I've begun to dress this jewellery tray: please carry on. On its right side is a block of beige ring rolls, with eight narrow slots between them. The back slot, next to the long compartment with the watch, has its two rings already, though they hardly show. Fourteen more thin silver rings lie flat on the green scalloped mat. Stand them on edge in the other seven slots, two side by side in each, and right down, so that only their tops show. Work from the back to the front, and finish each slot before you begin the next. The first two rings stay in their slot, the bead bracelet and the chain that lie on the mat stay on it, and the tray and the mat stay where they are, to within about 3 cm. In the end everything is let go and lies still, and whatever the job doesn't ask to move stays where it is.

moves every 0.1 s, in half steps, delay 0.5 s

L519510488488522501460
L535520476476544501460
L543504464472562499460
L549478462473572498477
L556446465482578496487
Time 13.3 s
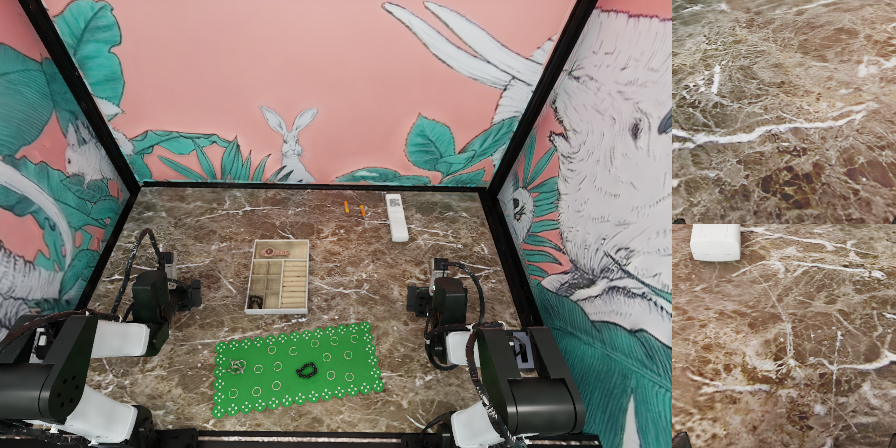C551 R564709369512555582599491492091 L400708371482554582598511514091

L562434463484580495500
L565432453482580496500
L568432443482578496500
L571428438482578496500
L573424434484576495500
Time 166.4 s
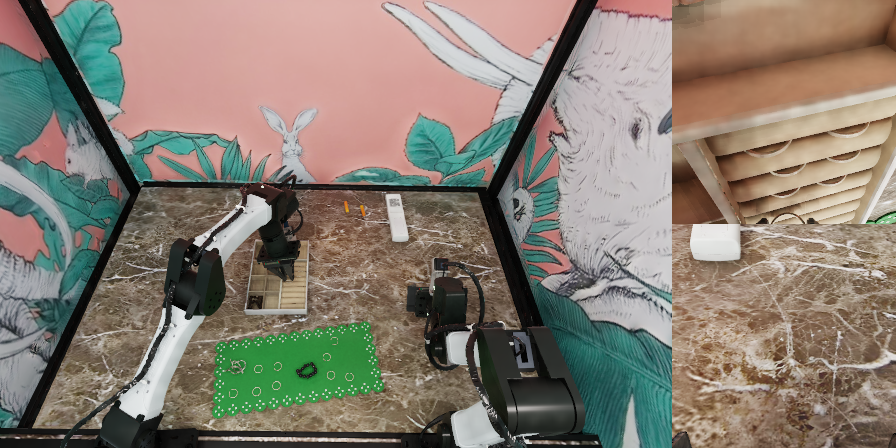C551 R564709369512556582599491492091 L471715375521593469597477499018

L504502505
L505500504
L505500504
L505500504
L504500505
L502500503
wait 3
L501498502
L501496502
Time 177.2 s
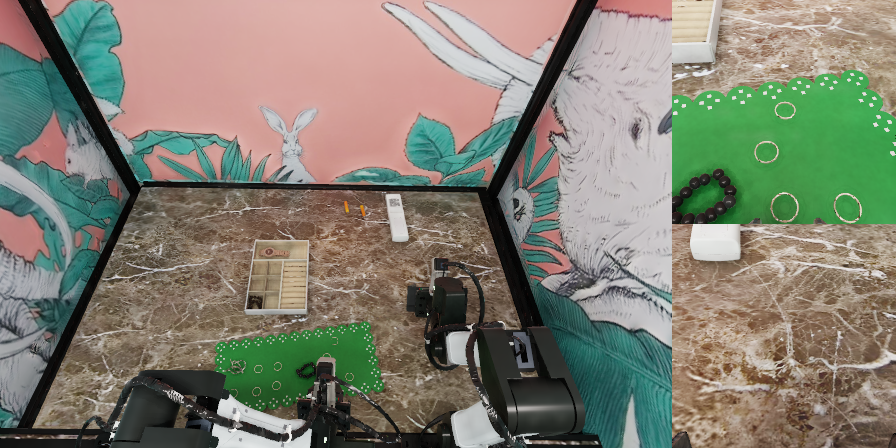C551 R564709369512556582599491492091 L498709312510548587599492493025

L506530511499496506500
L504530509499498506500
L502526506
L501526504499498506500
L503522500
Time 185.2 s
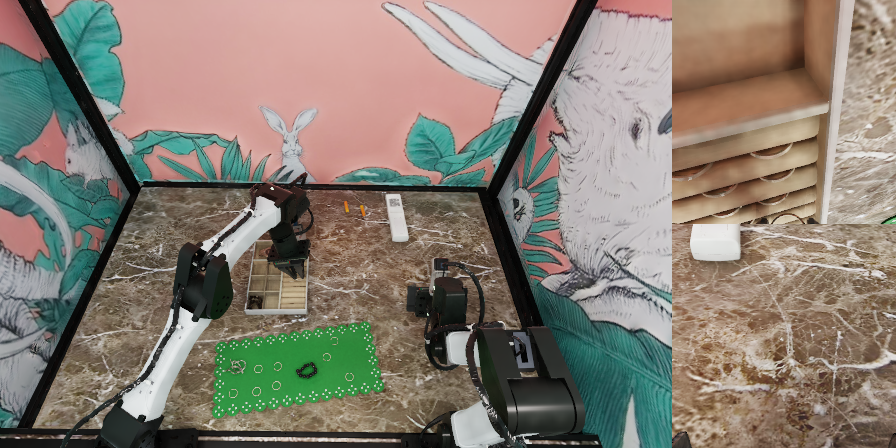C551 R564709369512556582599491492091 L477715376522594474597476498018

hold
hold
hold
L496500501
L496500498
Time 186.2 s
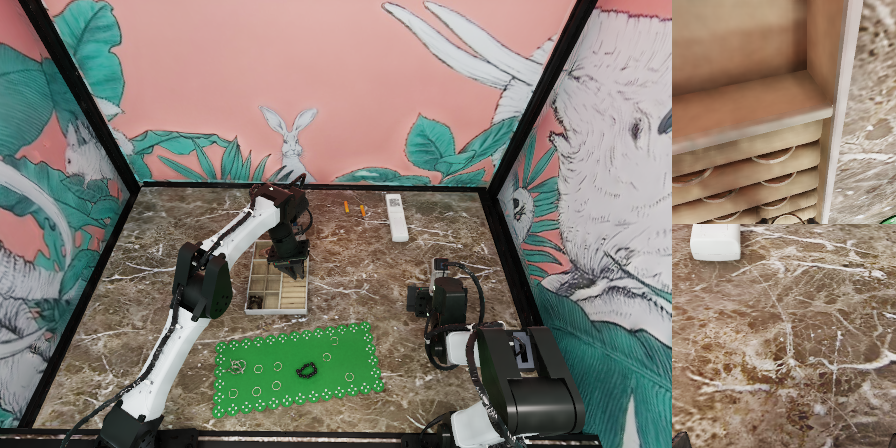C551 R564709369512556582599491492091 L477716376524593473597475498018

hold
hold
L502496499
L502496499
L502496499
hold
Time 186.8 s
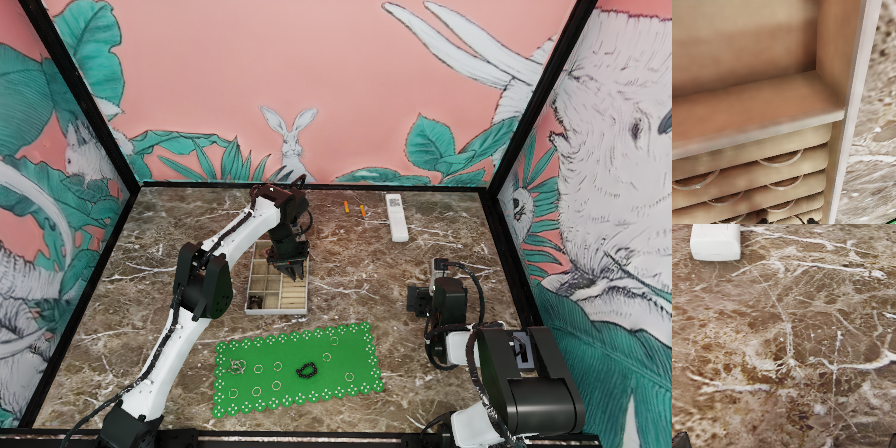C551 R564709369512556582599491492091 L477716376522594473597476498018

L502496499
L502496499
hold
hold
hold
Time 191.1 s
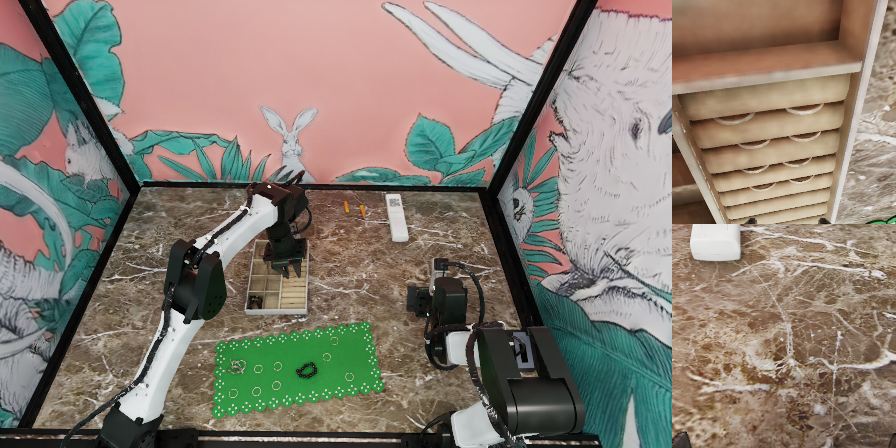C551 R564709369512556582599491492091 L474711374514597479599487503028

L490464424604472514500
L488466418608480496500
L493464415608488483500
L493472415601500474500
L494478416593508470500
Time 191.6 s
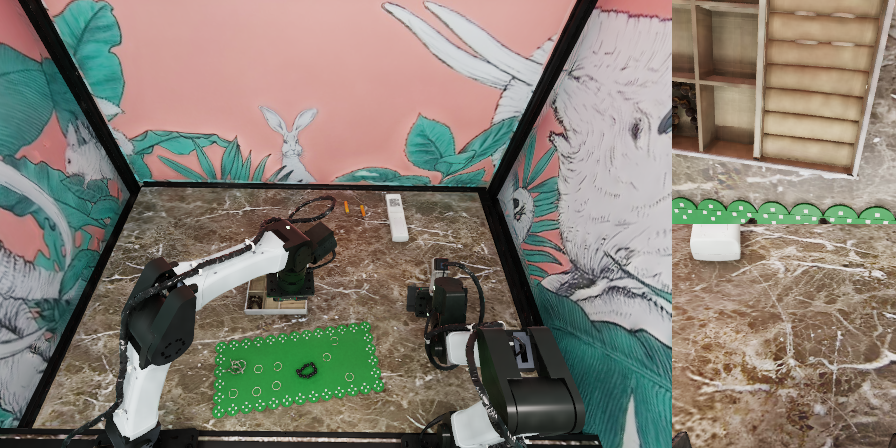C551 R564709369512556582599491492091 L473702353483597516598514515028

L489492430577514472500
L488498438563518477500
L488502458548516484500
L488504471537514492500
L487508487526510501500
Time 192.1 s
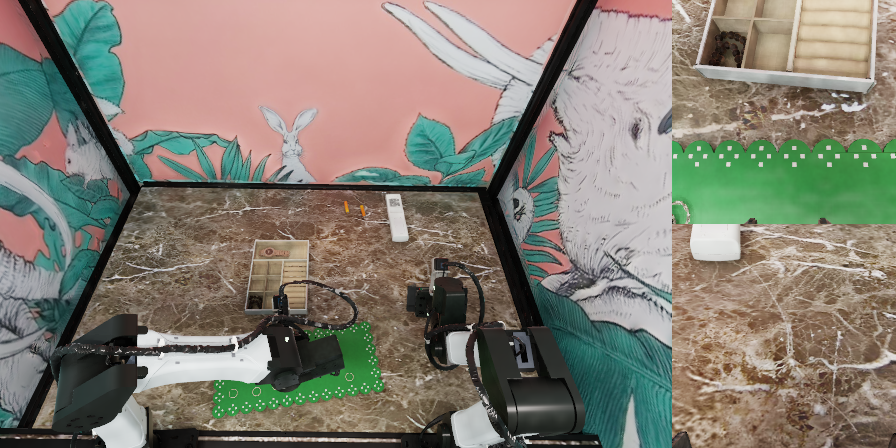C551 R564709369512556582599491492091 L471701327483574565598507518028

L485516494520508510500
L483524513514504512500
L482530526513504510500
L484524532513514490500
L489520531512524473500
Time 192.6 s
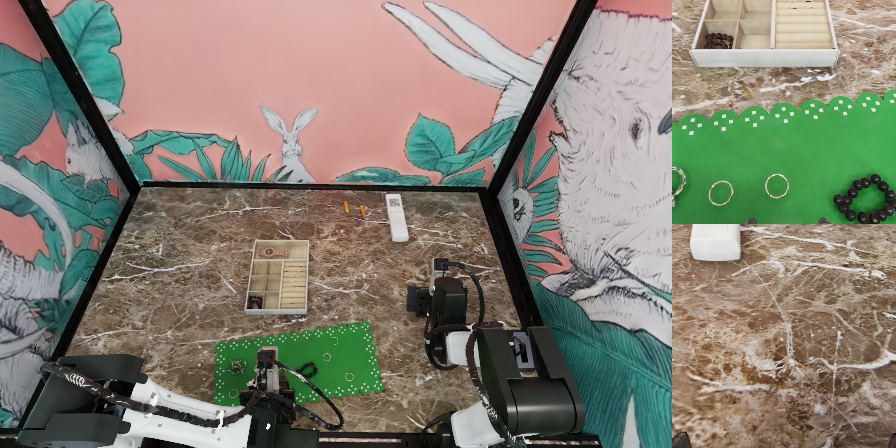C551 R564709369512556582599491492091 L469704313500554584600495502028

L499504521512522473500
L524482515512514476500
L534478509511508484500
L516484508510502493500
L503488508509500498500
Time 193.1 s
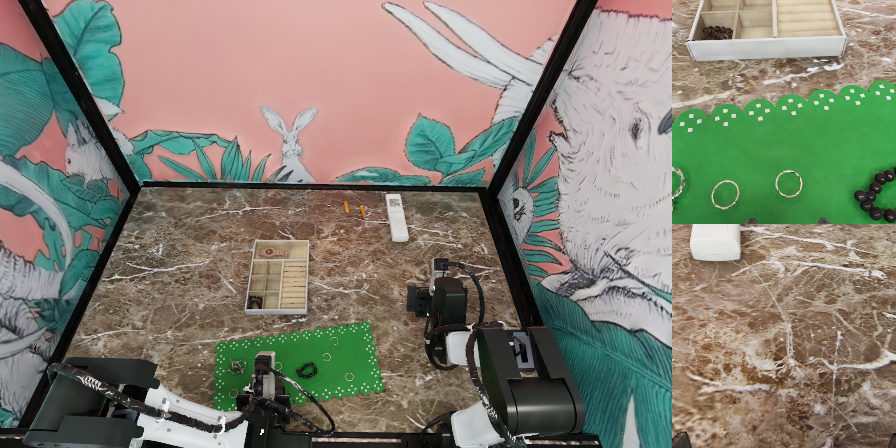C551 R564709369512556582599491492091 L465711314504552585600497498028

L497492510509498498500
L496492508507498500500
L493496508506498501500
L491500504
L491500502
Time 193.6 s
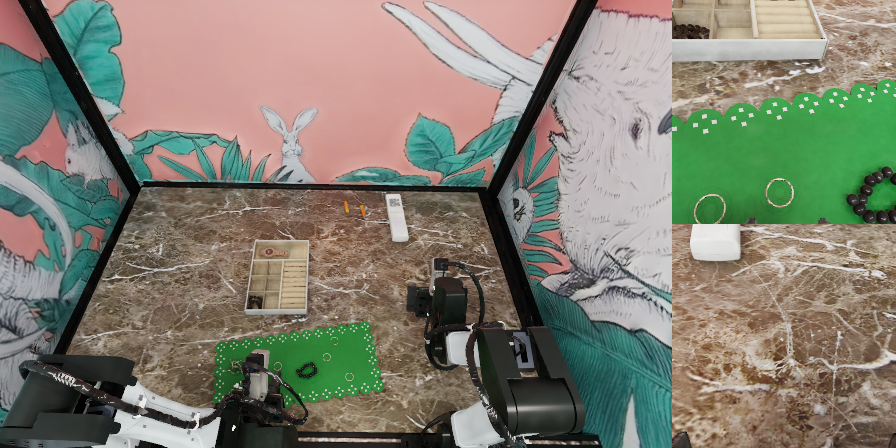C551 R564709369512556582599491492091 L467711316517550585598486489028

L496500501
hold
hold
L499508506501498504500
L500514513500494507500
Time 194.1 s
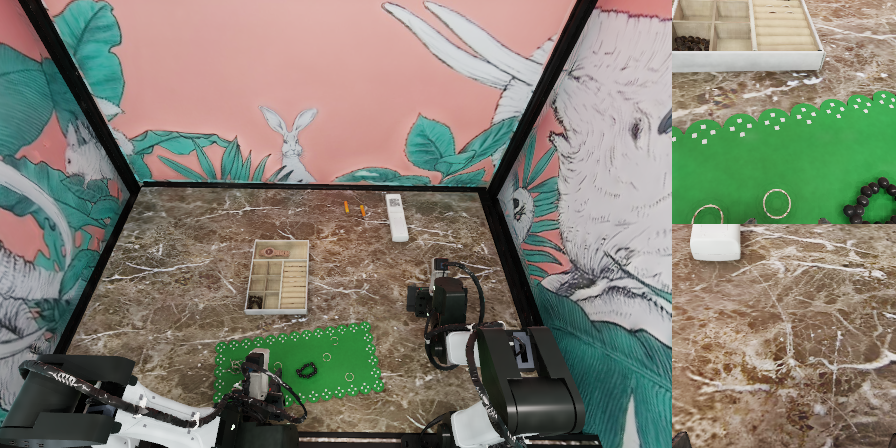C551 R564709369512556582599491492091 L467710317517547587598485489028

L503522518500492510500
L509526518498490511500
L518524517499492508500
L517524515499492508500
L511526512499494508500
L510526510499496508500
L510522507499496508500
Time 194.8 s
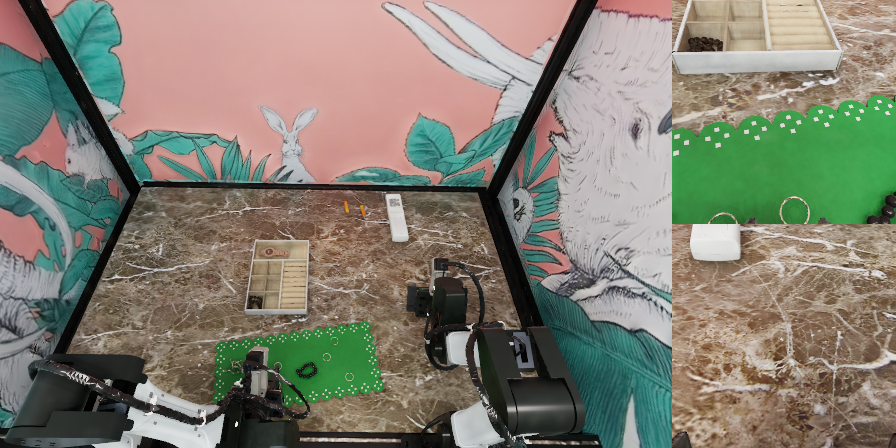C551 R564709369512556582599491492091 L465712319511547588599490493028

L512520506499498506500
L514516502499500506500
L510514500
L510510500
L510508500
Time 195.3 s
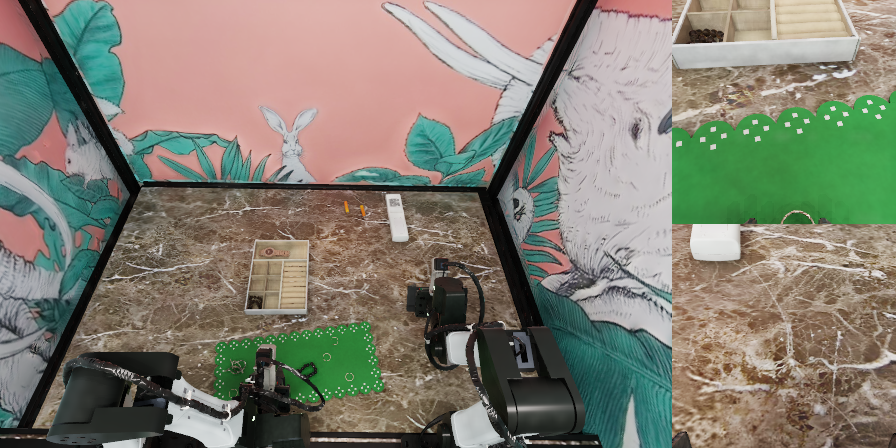C551 R564709369512556582599491492091 L466717322504548588600497497028

L510506500
L510506500
L510506500
L510506500
L507504500
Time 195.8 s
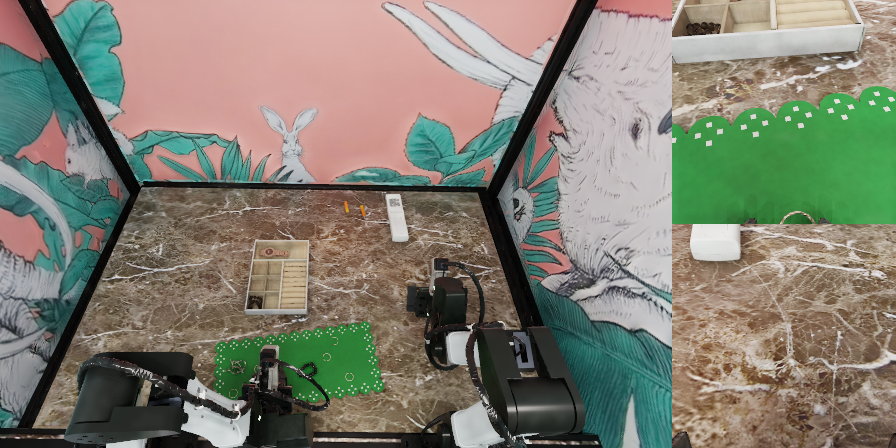C551 R564709369512556582599491492091 L466719322502548588600500498028

L504502499
hold
hold
hold
L500502500498500501485
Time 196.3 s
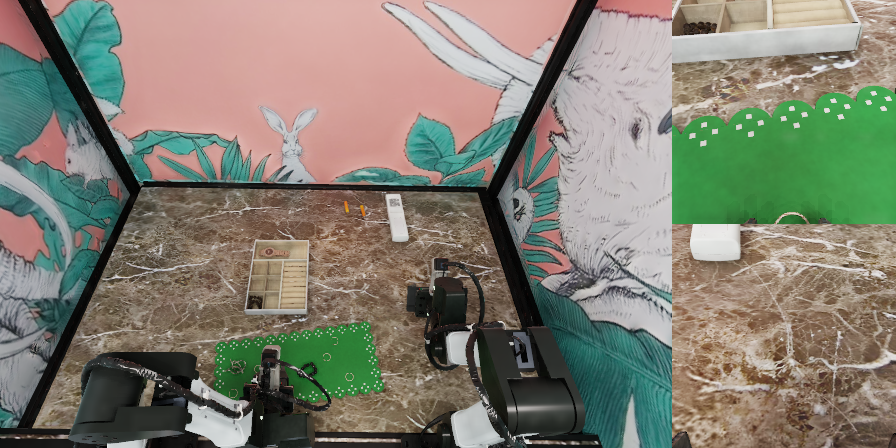C551 R564709369512556582599491492091 L467719322502548588600500498028

L500502500498500501485
L500500500498500501492
hold
hold
hold
L499488498498500501506
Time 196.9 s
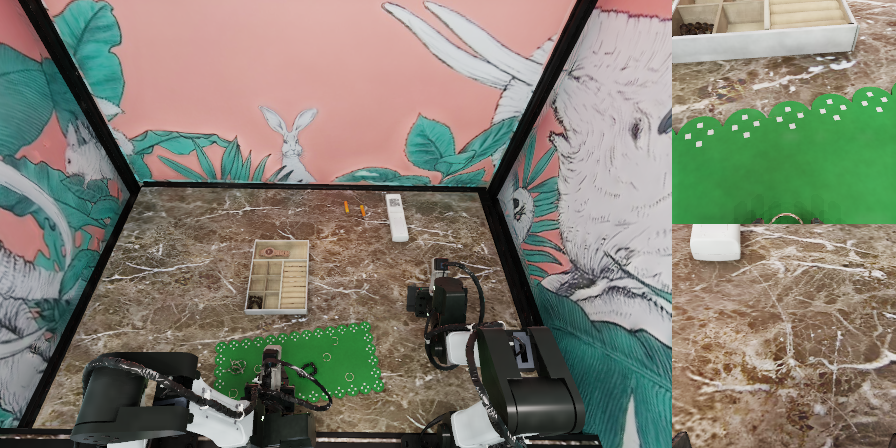C551 R564709369512556582599491492091 L468719322502547588600500498020

L499474498
L501460504495498496500
L503450510492496489500
L503450528481492492500
L502454539472492499500
L503460553458492507500
L503464560447496513500
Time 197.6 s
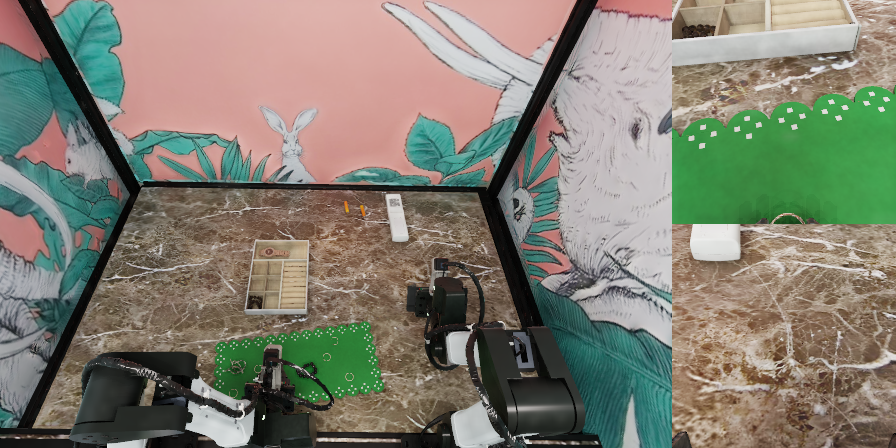C551 R564709369512556582599491492091 L467718322501548588600502498018

L501474557432502519500
L498484550418510525500
L497494535409518522500
L494510525400524521500
L493516510394528510500
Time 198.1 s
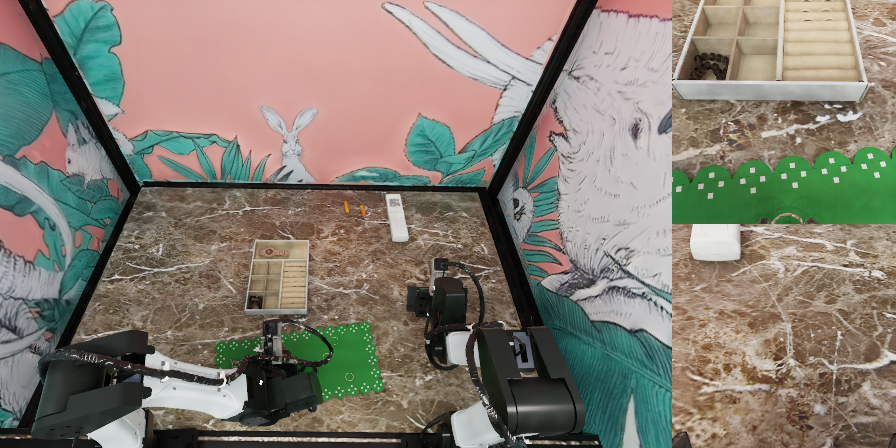C551 R564709369512556582599491492091 L468709331495560580600499508018

L496508505393528498500
L506498505398526482500
L514490505403524471500
L517492515417520463500
L519494525430514461500
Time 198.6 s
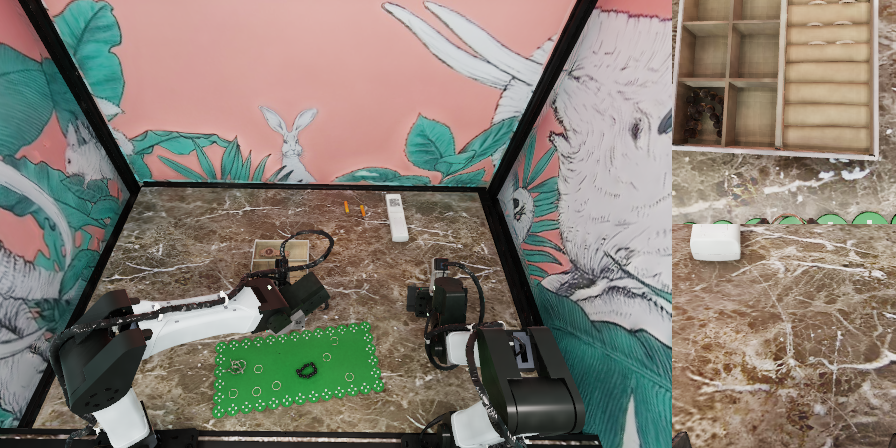C551 R564709369512556582599491492091 L469702349487589545599510508018

L516500528447510463500
L517502529459506466500
L515508516471504472500
L515510513479502479500
L512516503485502487500
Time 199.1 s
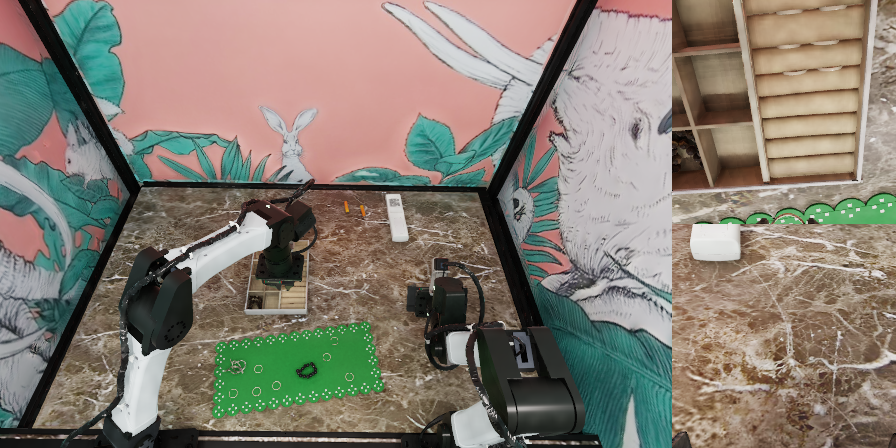C551 R564709369512556582599491492091 L470702363502600495600498497018

L514518505488500491500
L510522493488500494500
L507524490488498497500
L506522485488498497500
L506522485488498497500
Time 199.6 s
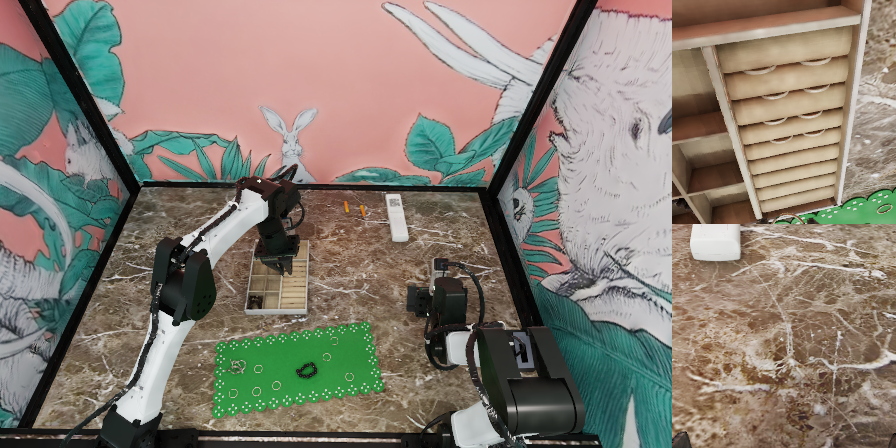C551 R564709369512556582599491492091 L471706374518596479598482497018

L506518485488498497500
L507516487490498497500
L506510488490498497500
L506504488492498496500
L507504490492498496500
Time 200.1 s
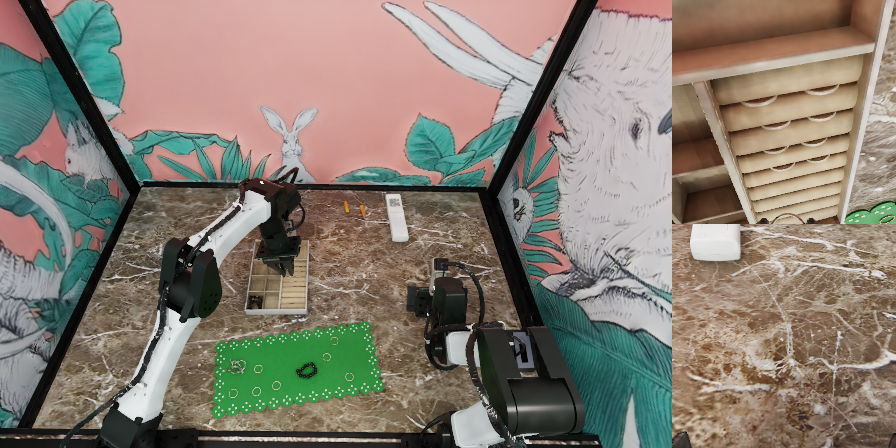C551 R564709369512556582599491492091 L471709375518595476598481498018

L507502490492498496500
L507502490492498496500
L506502491495498496500
L505498494
L504498495
L502498496
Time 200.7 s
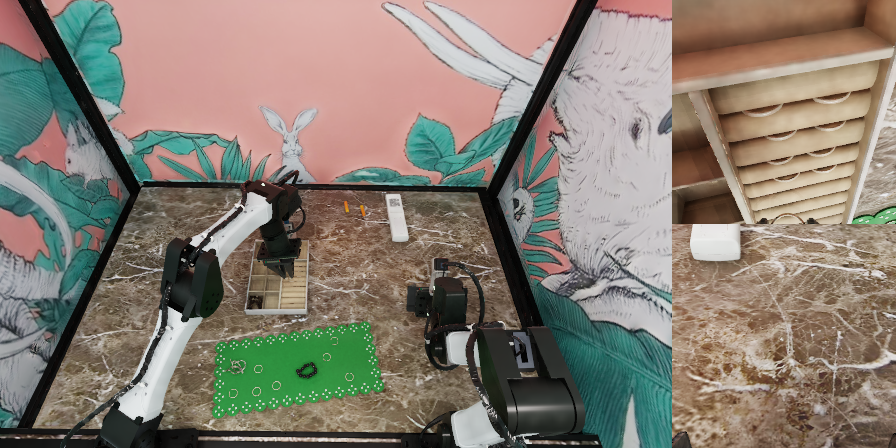C551 R564709369512556582599491492091 L471711375517595474598481498018

hold
hold
hold
L501496502
L501494502
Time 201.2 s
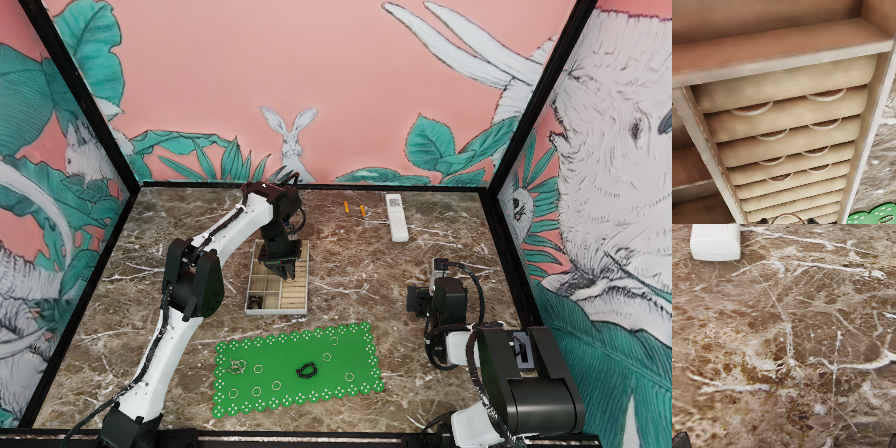C551 R564709369512556582599491492091 L472712374519594472598480499018

L502494503
L502492503
L502490503
L502490503
L501490502
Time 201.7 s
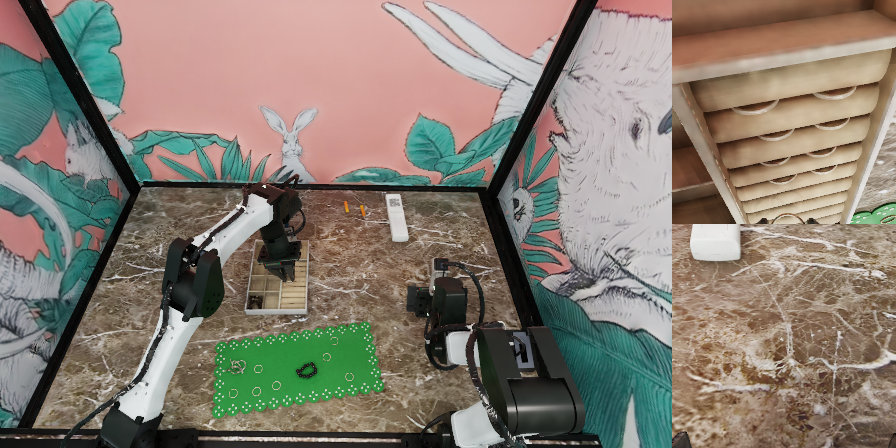C551 R564709369512556582599491492091 L471713373519594470598480500018

L501490502
L500500500500502500500
L499510498497502502500
L499516498
L496518498
L496520495494500502500
L496520495494500502500
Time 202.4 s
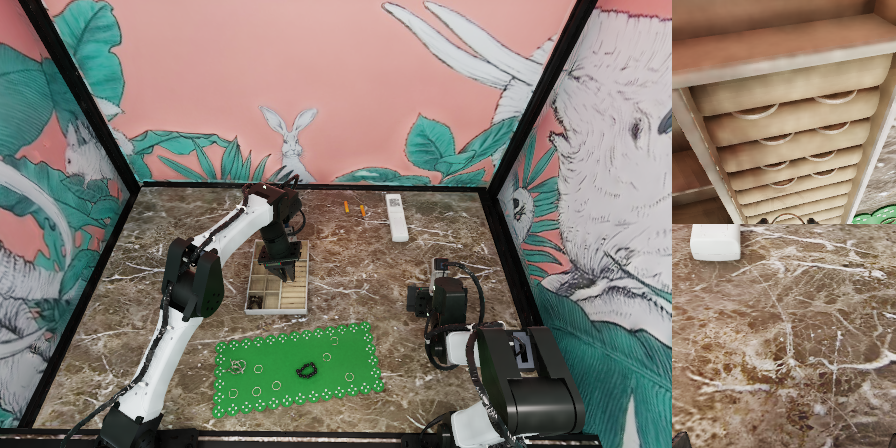C551 R564709369512556582599491492091 L472713373519594471598480500018

L496522495494500502500
L498522494494502502500
L498520494494502502500
L496520495494500502500
L496520495494500502500
L499520496494500502500
L499518496
L498510497
hold
L500496500
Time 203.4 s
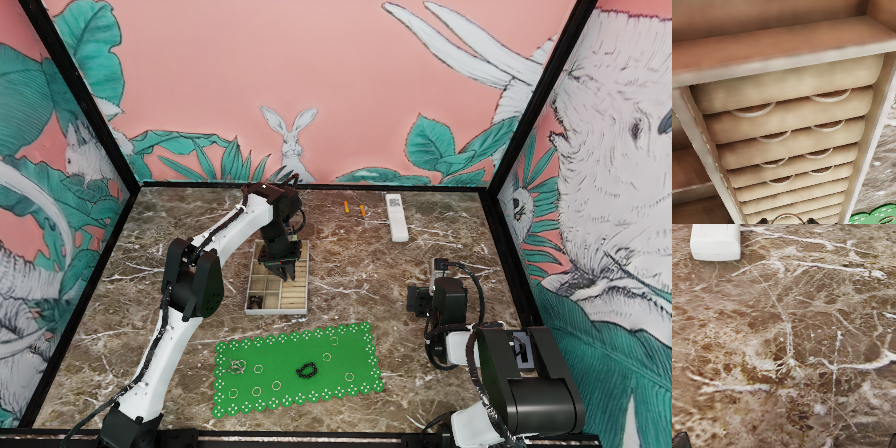C551 R564709369512556582599491492091 L472713373519594471598480500018

L500496500
L500496500
L501496502
L500496503
L500496503
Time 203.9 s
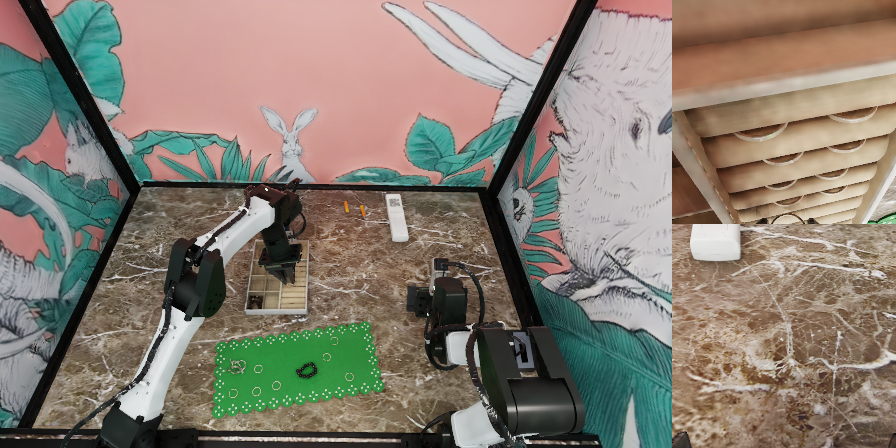C551 R564709369512556582599491492091 L471715372518593469598481500018

hold
hold
hold
L500502500
L500506500
L500506500
L500506500
L500504500
L500506500
L500506500
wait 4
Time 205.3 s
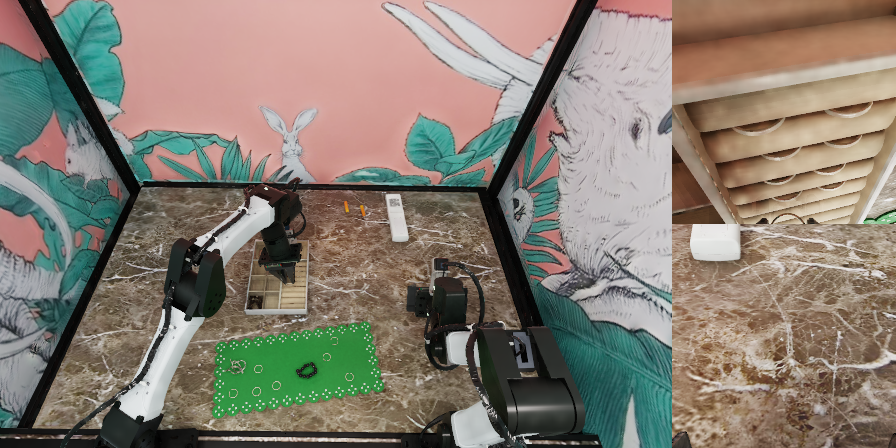C551 R564709369512556582599491492091 L471715373518593469598481500018

hold
L500496500500500500514
L502496499500500500506
L500492500
L496490501
L494480502503500500500
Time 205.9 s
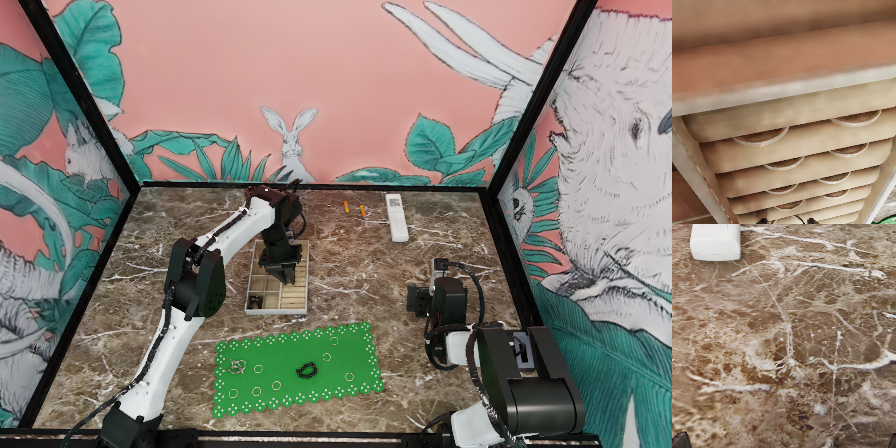C551 R564709369512556582599491492091 L471716372518593469598481500018

L494468502506500501500
L494460505514496509500
L494452509525494516500
L509442496540492530500
L525434486555490539500
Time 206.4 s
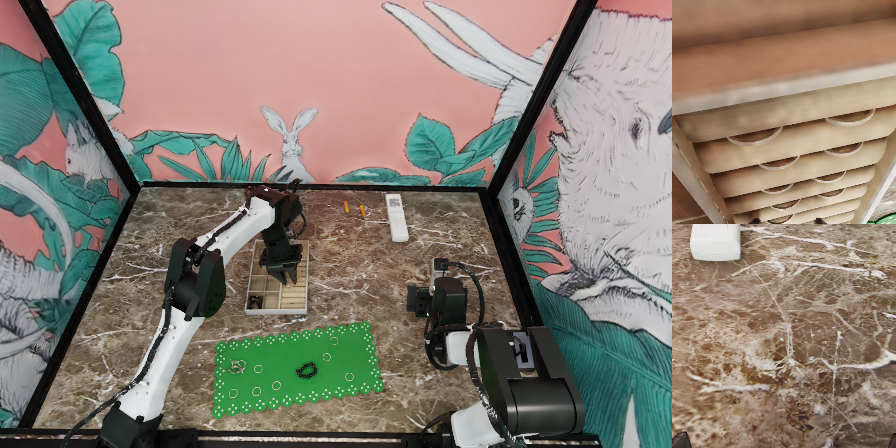C551 R564709369512556582599491492091 L472716372519593468598480500024

L552432460571490544500
L568432448584490541500
L576436435597488532500
L582436433606486520500
L584438429610484502500
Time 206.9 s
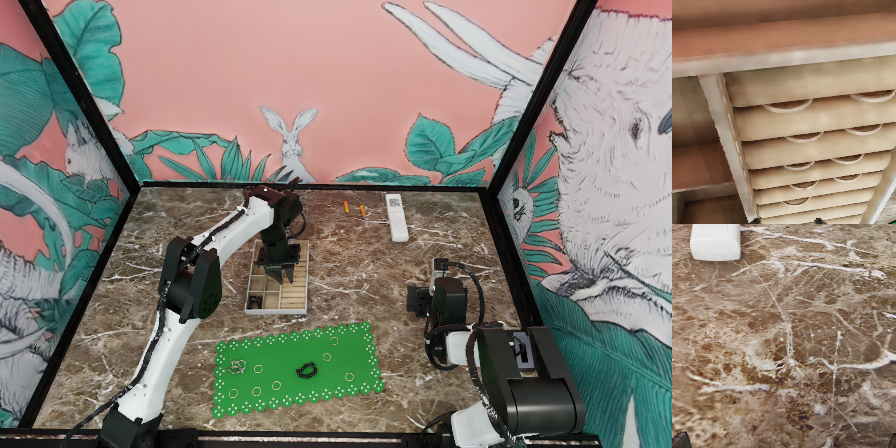C551 R564709369512556582599491492091 L470713371511596475599489501024

L588436428612484488500
L588440421609486472500
L589440415607488459500
L580448414597492449500
L576452415588494443500
